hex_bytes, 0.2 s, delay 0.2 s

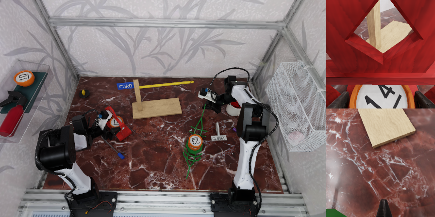R 231 876 612, -65 75 12, 23 4 97, 0. L -241 872 509, 70 34 63, 67 1 -74, 82. Camera 945, 1 82 57, 100 -1 0

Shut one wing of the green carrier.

8AA7117688017FF80DFFF7B780E6E68007F67F2219
